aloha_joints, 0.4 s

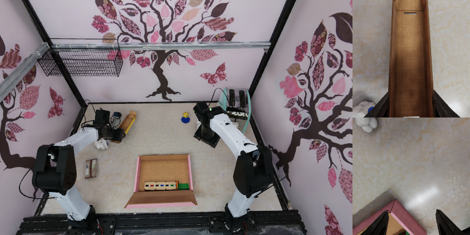R joints 19 98 86 -72 8 54, 323 -219 152, 15 -9 -98, -58 -82 -1, 65. L joints -4 102 68 -24 9 11, 434 244 79, 51 -18 -84, -30 -95 3, 53. Camera -143 -54 879, 65 -2 -76, -3 -100 0
[-0.068, 1.785, 1.182, -0.414, 0.152, 0.184, 0.57, 0.340, 1.704, 1.507, -1.264, 0.137, 0.935, 0.70]

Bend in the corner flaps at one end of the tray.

[-0.087, 1.568, 1.012, -0.427, 0.336, 0.441, 0.53, 0.341, 1.714, 1.518, -1.267, 0.136, 0.949, 0.70]
